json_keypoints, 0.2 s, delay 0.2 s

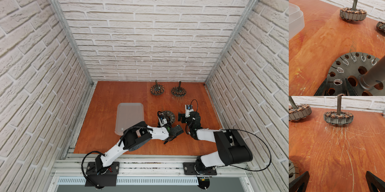R 370 -274 74, 89 -2 -46, 2 -100 8, 92. L 327 -87 31, 89 17 -42, 28 -94 21, 27. Camera -117 58 886, 63 -1 -78, 0 -100 2
{"right": {"points": [264.0, -272.3, 130.2, 368.8, -218.6, 69.8, 371.6, -330.0, 79.0]}, "left": {"points": [220.2, -107.8, 81.5, 333.5, -108.9, 35.6, 320.3, -65.1, 25.8]}}

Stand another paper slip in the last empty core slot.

{"right": {"points": [264.0, -272.3, 130.3, 368.9, -218.6, 70.0, 371.6, -330.0, 79.2]}, "left": {"points": [201.5, -91.7, 127.0, 316.0, -97.0, 82.1, 300.4, -45.7, 70.0]}}
